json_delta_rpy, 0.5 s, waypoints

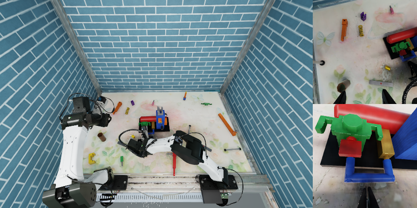R 277 97 20, 79 -9 -61, 4 -98 18, 0. L 278 321 261, 60 -14 -79, -23 -97 0, 48. Camera -123 35 861, 64 0 -77, 0 -100 -1

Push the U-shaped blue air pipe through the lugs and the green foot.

{"right": {"position": {"x": 10.7, "y": 4.5, "z": -0.9}, "rotation": {"roll": 0.3, "pitch": 0.0, "yaw": 0.0}}, "left": {"grip": 0.52}}
